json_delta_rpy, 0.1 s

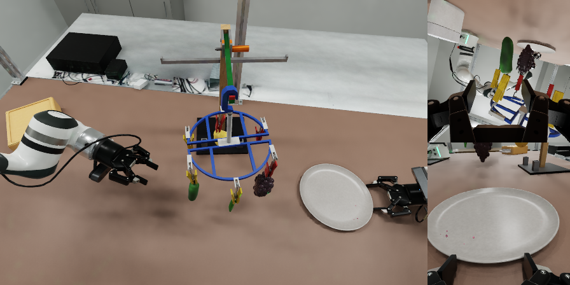R 550 -537 11, -5 91 -42, 100 5 -2, 88. L 439 226 201, -24 -93 -27, 95 -17 -27, 63. Camera 147 -15 839, 56 9 -82, 15 -99 0

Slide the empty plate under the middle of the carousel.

{"right": {"position": {"x": -0.9, "y": 15.7, "z": 0.2}}, "left": {"grip": 0.72}}
